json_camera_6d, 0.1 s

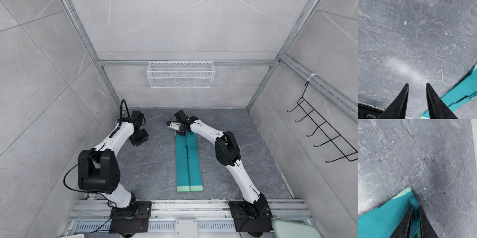R 5 86 925, -24 26 94, 31 -89 32, 14. L -229 148 773, -1 53 85, 79 -52 33, 33. Camera 799, 0 -64 -77
{"right": {"position": [0.005, 0.086, 0.925], "rotation": [-0.920, -0.369, -0.132, 0.312, -0.894, 0.322], "gripper": 0.014}, "left": {"position": [-0.229, 0.148, 0.773], "rotation": [-0.616, -0.671, 0.412, 0.787, -0.518, 0.334], "gripper": 0.033}}

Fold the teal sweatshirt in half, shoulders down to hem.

{"right": {"position": [0.004, 0.098, 0.924], "rotation": [-0.923, -0.364, -0.121, 0.309, -0.892, 0.330], "gripper": 0.000}, "left": {"position": [-0.229, 0.148, 0.773], "rotation": [-0.616, -0.671, 0.412, 0.787, -0.518, 0.335], "gripper": 0.034}}
